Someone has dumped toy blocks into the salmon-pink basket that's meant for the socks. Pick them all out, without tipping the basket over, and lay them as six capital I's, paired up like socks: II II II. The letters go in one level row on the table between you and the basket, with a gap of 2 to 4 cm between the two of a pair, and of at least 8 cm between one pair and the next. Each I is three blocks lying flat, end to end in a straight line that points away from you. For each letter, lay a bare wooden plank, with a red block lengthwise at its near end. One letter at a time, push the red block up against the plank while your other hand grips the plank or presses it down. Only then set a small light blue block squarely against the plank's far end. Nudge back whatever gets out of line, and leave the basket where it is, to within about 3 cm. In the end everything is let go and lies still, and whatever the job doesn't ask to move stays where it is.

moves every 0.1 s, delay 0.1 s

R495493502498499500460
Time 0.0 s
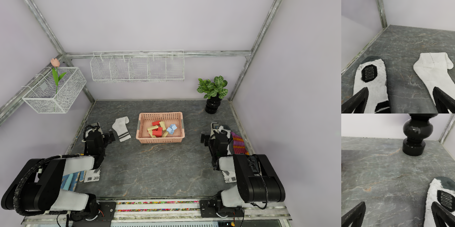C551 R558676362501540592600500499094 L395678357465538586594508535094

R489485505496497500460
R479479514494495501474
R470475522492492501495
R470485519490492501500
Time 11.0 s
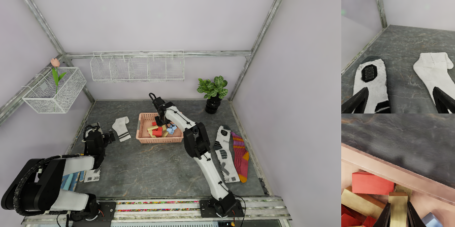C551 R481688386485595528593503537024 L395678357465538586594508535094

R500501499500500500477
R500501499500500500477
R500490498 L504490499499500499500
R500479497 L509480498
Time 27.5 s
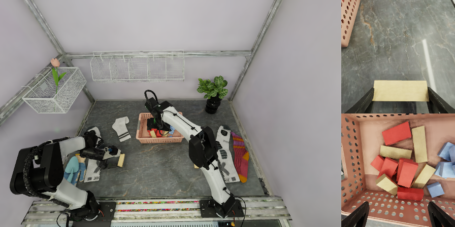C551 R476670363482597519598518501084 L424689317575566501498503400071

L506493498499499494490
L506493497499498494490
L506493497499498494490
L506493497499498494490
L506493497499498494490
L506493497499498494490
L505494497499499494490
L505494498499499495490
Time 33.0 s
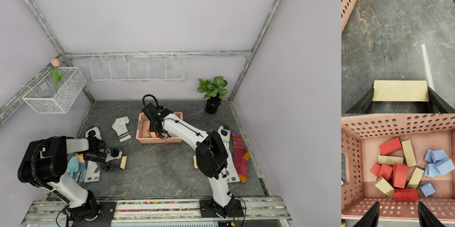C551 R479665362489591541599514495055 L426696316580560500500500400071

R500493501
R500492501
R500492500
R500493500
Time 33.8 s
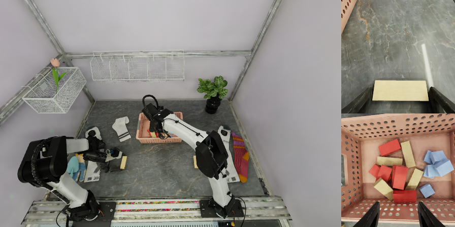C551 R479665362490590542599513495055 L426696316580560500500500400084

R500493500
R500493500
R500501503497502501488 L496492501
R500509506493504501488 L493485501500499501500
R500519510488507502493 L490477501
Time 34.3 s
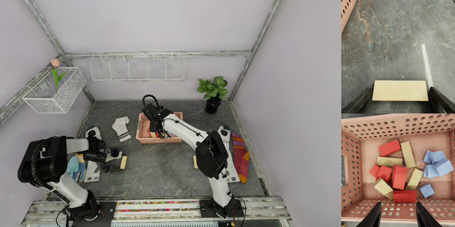C551 R479665362490590542599514495047 L425696316580560500500500400084

R500533512483508501500 L487472502
R504546511479509500500 L487469500499499502500
R507549508477509499500 L488469496497500503500
R505548503482507500500 L493473492492499507467
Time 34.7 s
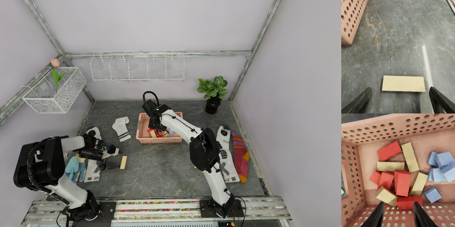C551 R478670368490594534598515486043 L423689317580560502502500400084

R502546499487504500500 L496476489488498510467
R500541497491502500500 L499479487484496515482
R498539500493501500500 L500482486482494518500
R498532501494501500500 L501484486481491521500
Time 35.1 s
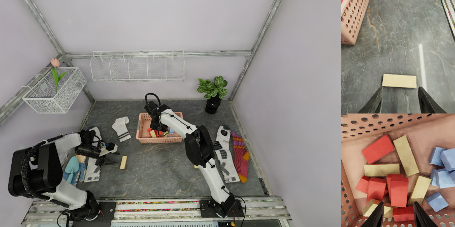C551 R479678369492596526597513481043 L422683316577564499505493400051

R500526500495501500500 L499486488481488523500
R501520498495501500500 L498487490483485524500
R501518498495501500500 L497488491485483524500
R502517497495501500500 L495488492487480524500
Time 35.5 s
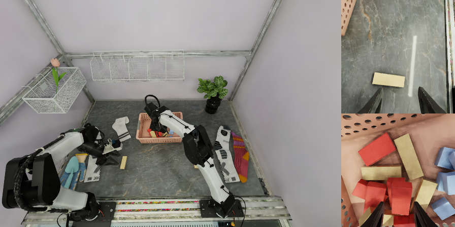C551 R478682370492596526597514481043 L424677312563577492515477404051

R502517497495501500500 L494488494490478524500
R502517497495501499500 L493489497493477524500
R502516497495501499500 L493490499496476523500
R502516497495501499500 L493490502499474522500
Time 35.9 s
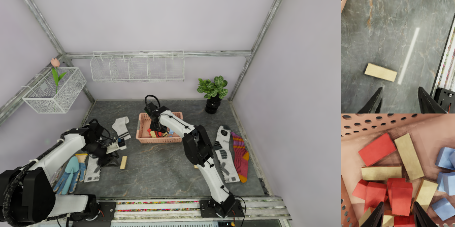C551 R478682370491596526597514480043 L426673308548587491536472411051

R503516498495501499500 L492490504501472521500
R503516498495501499500 L492490507504471519500
R502515497495500499500 L492490509507470518500
R501511497496500500500 L492491511509469516500
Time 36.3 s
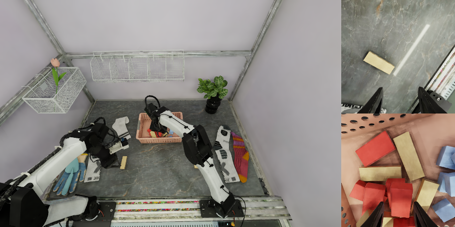C551 R478684370492597525597513480043 L428670306533594497558477422051

R501510497496500500500 L493491512511469514500
R502510497496500500500 L493492513512468511500
R502510498496500500500 L494492514514468509500
R502510498496500500500 L494491515516468507500
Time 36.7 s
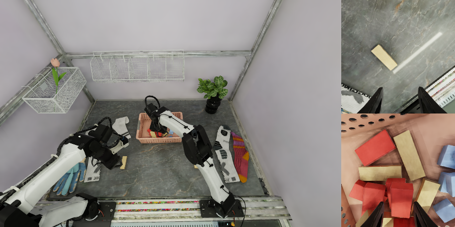C551 R478684370492597524597513480043 L430668305521597508578488438051

R502510498497500499500 L495490517517468505500
R502510498497500499500 L496488518517470503500
R503510498497500499500 L496488518517472501500
R503510498497500499500 L496488518517475500500
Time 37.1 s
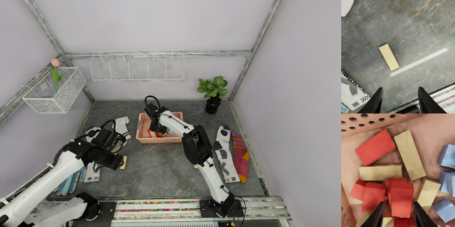C551 R478684370491597524597514480043 L432668305514597521591496458051

R503510498497500499500 L496488517516478499500
R502510498497500499500 L495488516514484500500
R503510498497500499500 L495489516511488500500
R503510498497500499500 L495491514510492501500
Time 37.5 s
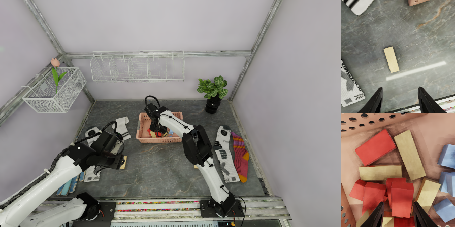C551 R478684370491597524597514480043 L433667306511595529596497472051

R502510498497500499500 L496492513509495501500
R502510498497500499500 L496492513509496501500
R503510498497500499500 L496492513509497502500
R502509498497500499500 L496492512509497502500
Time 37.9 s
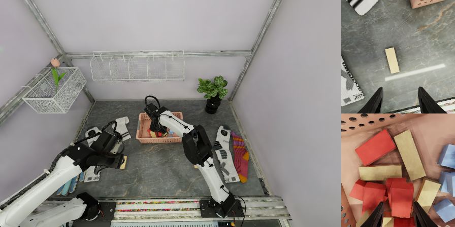C551 R478684370491597524597514480043 L433667307510595530597497476051

R502510498497500499500 L496492512509497502500
R502509498497500499500 L496492512509497502500
R502509498497500499500 L496492512508497502500
R503509498497500499500 L496492512508497501500
R502509498497500499500 L496492512508497501500
R502509498497500499500 L496492512508497501500
R502509498497500499500 L497492511508498501500
R503509498497500499500 L497492511508498501500
R502509498497500499500 L497493510508498501500
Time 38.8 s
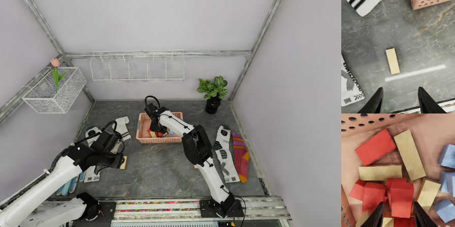C551 R478684370491597524597514480043 L433667307510595531597497477051

R502508499 L496493509507498502500
R502506499 L496494509507498502500
R502504499 L496494508506498502500
R502504499 L497494508506498501500
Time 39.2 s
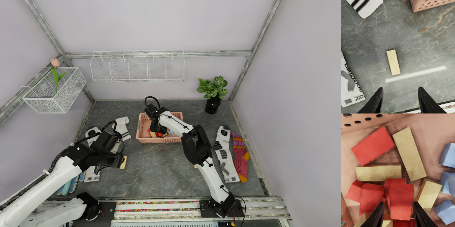C551 R478686369492597523597513480043 L433667308509594532597498477051

R502504500 L497494508506498501500
R502504499 L497494508506498501500
R502504499 L497494508506498501500
R502504499 L497494508506498501500
R502504499 L497494508506498501500
R502504499 L498495506505498501500
R502504499 L498497504503499501500
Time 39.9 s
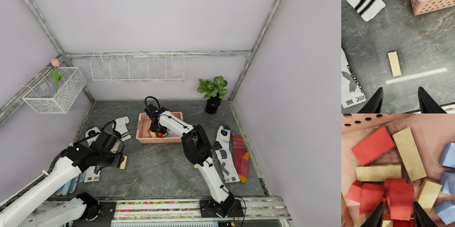C551 R478686369492597523597513480043 L433666309509593535597499478051

R502504499 L499499502
R502504499
R502504499
R502506499
R502507500
R502507500
R502507499
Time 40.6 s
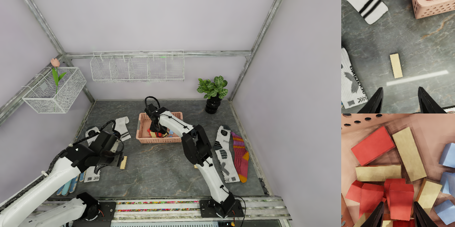C551 R478686370492597523597513480043 L432665310508593537598500479051

R501506499
R501505499
R501505499
R501505499
R501505499
R501505499
R501505499
R501504500
R501504499
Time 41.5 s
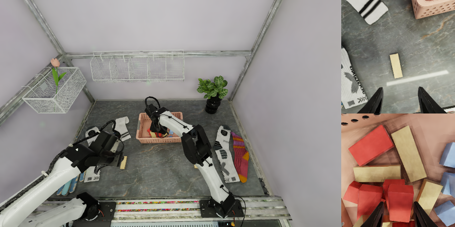C551 R478686369492597522597513480043 L432665310508593537598500479051

R501504500
R501504499
R501504500
R501504500
R501504500
R501504499
R501504499
R501504499
R501504499499500500460
R501503500499500500460
R500502500500500500473
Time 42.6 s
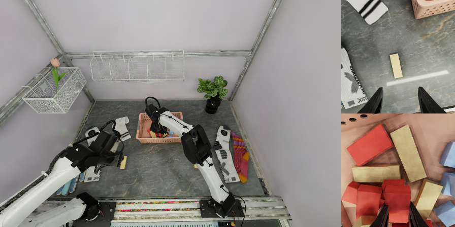C551 R478687369492597522597513480029 L432665310508593537598500479051

R500502500500500500473
R500502500500500500473
R500491498
R500480497
R502467494
R502454493
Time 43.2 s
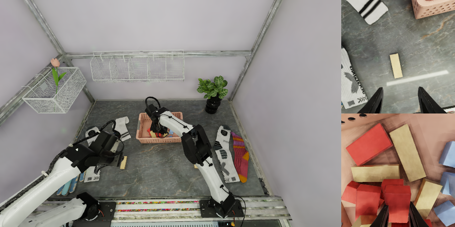C551 R478687369492597522597513480029 L432665310508593537598500479051

R507445489501499501490
R512439485500499501490
R516434482
R520430480502498503490 L504496507501498500488
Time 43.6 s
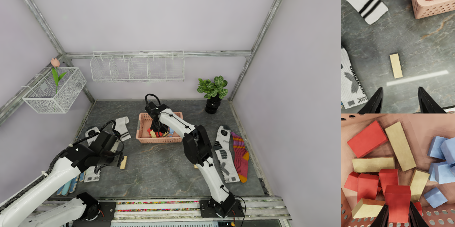C551 R481680366495598517597509479029 L432665310508593537598500479051

R525431478502497503490 L507492513501497500488
R529436475501496502490 L510488519501496500493
R523452479501496501490 L509486518503496499500
R525462476499496501490 L512484522503495499500
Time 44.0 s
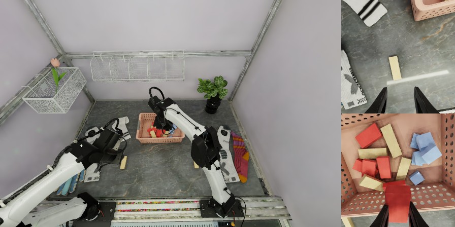C551 R487665361493598517598510480029 L434665313506593536598501480039

R527466472498495501490 L515483526503494500500
R532464468498495501490 L520480534503492500500
R524462477501495502490 L514485525503493500500
R524464475502495503490 L514487525503493500500
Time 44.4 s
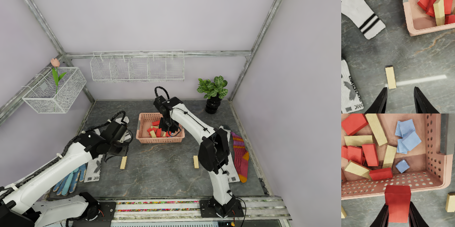C551 R495661354495599511598507482029 L440661321505592538599502484039

R526471471501494503490 L516489527503492500500
R532476464499494502490 L522487535503491500500
R523475475501495503490 L516490526502493500500
R521479475502495503490 L516492525503492500500
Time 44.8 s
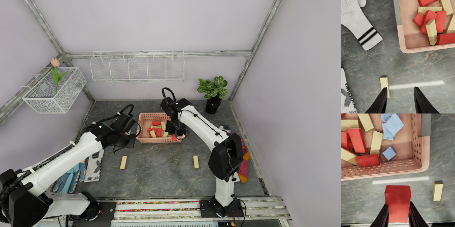C551 R504658345495600508599506485029 L447659330502592540599502489039

R522487472501495503490 L518493526503492501500
R528493465499495503490 L525494533503491501500
R520488476502496504490 L517497525502493501500
R516491479503495505490 L515500523502492501500
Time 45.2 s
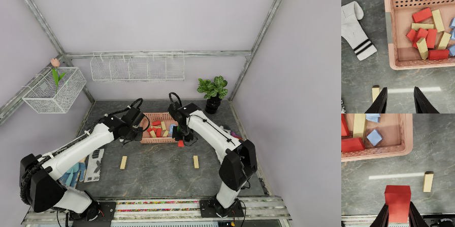C551 R511659337495600503599505488029 L454657338500590543600502494039

R515499478503495505490 L517500524503492501500
R520507471502495504490 L526500531504491501500
R514501480503496504490 L519502523502493501500
R511500483504496505490 L517506521502492501500
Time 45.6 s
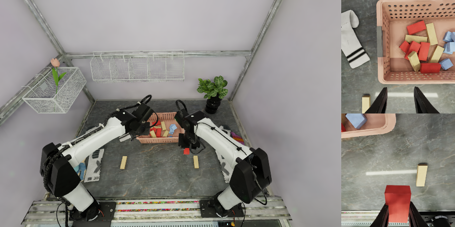C551 R518663328495600499599505490029 L461658346498589545600503499039

R510504483504495505490 L518507522503492501500
R516513475503495504490 L525508528504491501500
R511505482504496504490 L519508520502493501500
R509505484504496505490 L518512519502492501500
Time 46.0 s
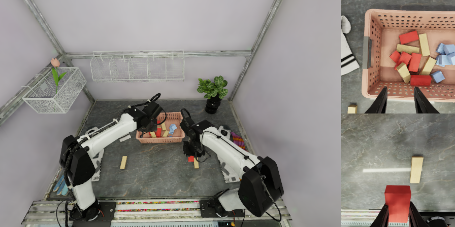C551 R524670319495600497600505493029 L471662355495588547600502506039

R509508484505496505490 L518513519503492501500
R513515476503496504490 L524515524504491501500
R509507483503497504490 L517514516503493501500
R505505488504497505490 L514515513502493501500
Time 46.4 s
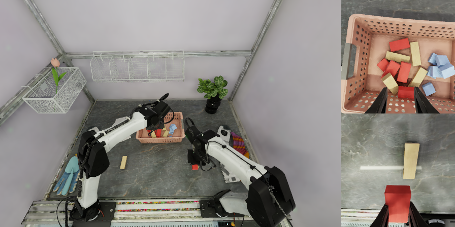C551 R529677311494600495600506494029 L479666362493587550599502511039

R504505491505497505490 L510512512502493501500
R506508487504497504490 L513511515504493501500
R505505488503497504490 L511514511502494502500
R501499496504497504490 L505511506501496502500
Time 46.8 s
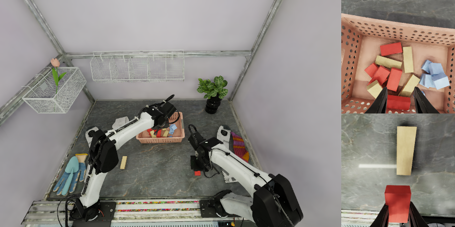C551 R532681307493600494600507495029 L484670366492585551599500515039

R500498497504498504490 L504509505501496502500
R500498497504498503490 L502507505501496502500
R501499495504498503490 L503507506502496502500
R501498496503498503490 L503510504501497502500
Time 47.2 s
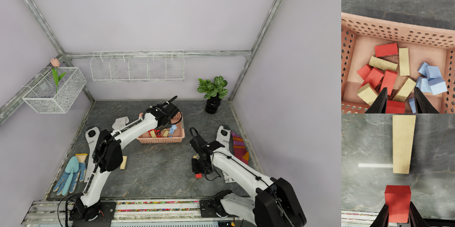C551 R533684304492599494600508496029 L487672367491585552598500518039

R500498497503498503490 L502510504500497502500
R500498497503498503490 L503509505501497502500
R500498496503498503490 L503508506501497501500
R500496498504498503490 L501507503501497502500
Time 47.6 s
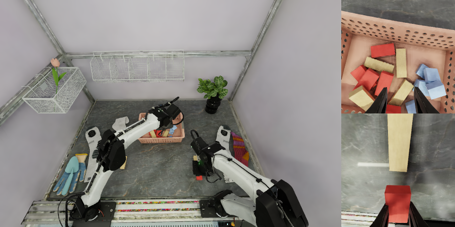C551 R534686302492599494600508497029 L489675368490584553598500519039

R499494500504498503490 L500505503501497502500
R498493502504499503490 L498503502501498502500
R498493502503499503490 L498502502
R498493502503499502490 L497503502
